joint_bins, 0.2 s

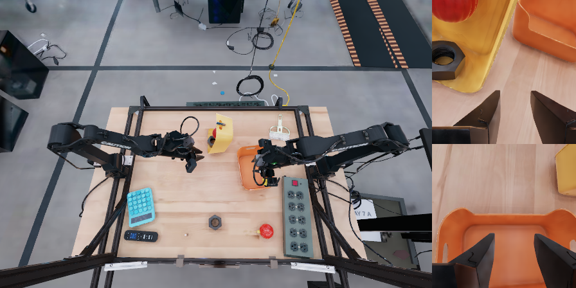R joints 6 72 51 -38 8 -3, -8 -148 156, 9 53 -84, 99 7 15, 34. L joints 9 83 35 9 1 -19, 58 80 110, 11 -77 -62, -90 -34 27, 25. Camera -254 1 924, 41 1 -91, 1 -100 -1

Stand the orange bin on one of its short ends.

141 131 131 118 135 139 109 123 128 135 113 125 119 78
